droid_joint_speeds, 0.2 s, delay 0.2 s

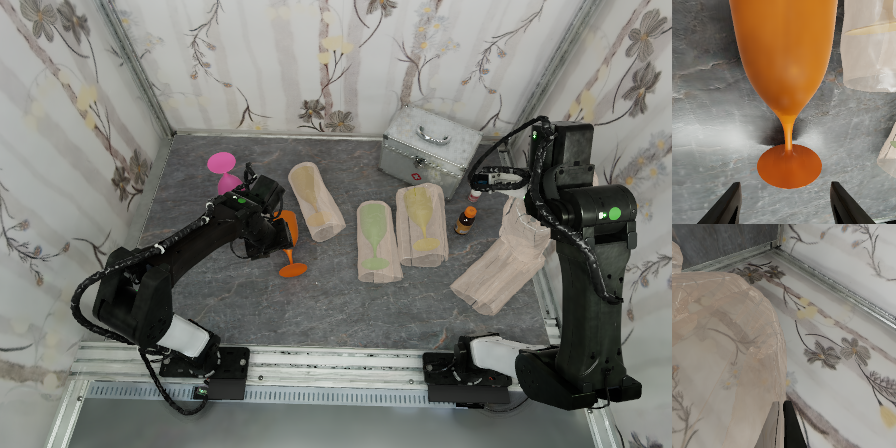R joints 10 68 111 -82 37 -92, 241 -362 445, 69 -49 -53, 66 14 74, 3. L joints -28 83 59 -50 9 -45, 254 148 111, 15 -26 -96, 25 -92 29, 61. Camera -190 9 951, 53 0 -85, 2 -100 1

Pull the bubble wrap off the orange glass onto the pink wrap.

[0.00, 0.02, 0.02, 0.00, -0.01, -0.01, 1.00, 0.01, 0.00, 0.00, 0.00, 0.06, 0.00, 0.37]
